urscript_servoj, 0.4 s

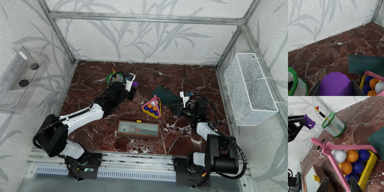R joints -1 77 24 24 -58 20, 303 -171 140, 48 84 -26, 51 -51 -69, 27. L joints -37 85 53 11 -9 -2, 380 43 218, 82 -44 -36, -48 -88 -3, 42. Camera -139 -43 972, 51 3 -86, 6 -100 0
servoj([-0.0248, 1.3369, 0.4208, 0.4172, -1.0152, 0.3513]) # right
rq_move(179) # right
servoj([-0.6468, 1.4781, 0.9192, 0.1904, -0.1566, -0.0298]) # left
rq_move(138) # left

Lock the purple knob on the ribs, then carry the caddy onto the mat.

rq_move(177) # right
servoj([-0.8091, 1.5404, 1.0282, 0.1441, -0.3329, -0.1202]) # left
rq_move(255) # left
